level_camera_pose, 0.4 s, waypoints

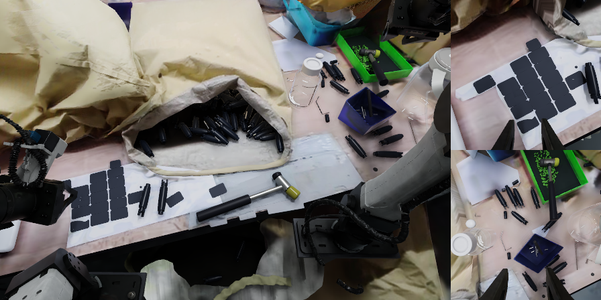R 364 318 496, 9 88 46, 98 1 -21, 41. L -308 455 196, 9 86 49, 98 0 -19, 28. Camera 553, 0 84 55, 100 -1 0
R591580374509588546598501479041 L423614299509586549598500481028

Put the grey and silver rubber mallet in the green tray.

R591580373510589545598500479041 L423614299509586549598500481029
